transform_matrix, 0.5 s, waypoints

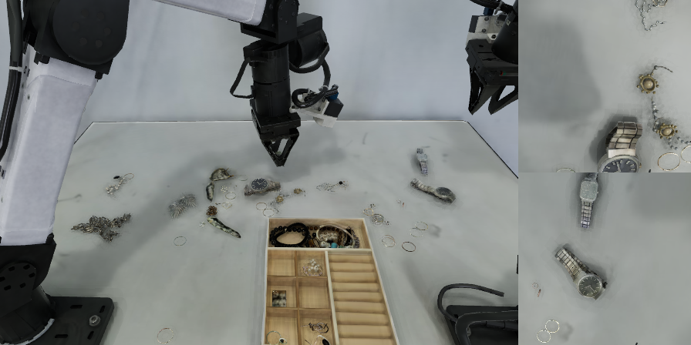R 269 -310 178, 25 0 -97, 1 -100 0, 24. L 297 0 72, 2 -7 -100, -97 -24 0, 37. Camera -245 -1 426, 81 5 -59, 4 -100 -2
right matrix: 0.968 0.009 0.252 0.269 0.008 -1.000 0.002 -0.310 0.252 0.000 -0.968 0.178; gripper: 0.024
left matrix: 0.244 -0.970 0.019 0.297 -0.967 -0.244 -0.072 0.000 0.074 -0.001 -0.997 0.072; gripper: 0.037

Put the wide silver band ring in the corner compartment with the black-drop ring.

right matrix: 0.967 0.013 0.256 0.269 0.012 -1.000 0.006 -0.311 0.256 -0.003 -0.967 0.178; gripper: 0.025
left matrix: 0.245 -0.969 0.018 0.389 -0.966 -0.246 -0.086 0.002 0.088 0.004 -0.996 0.048; gripper: 0.038
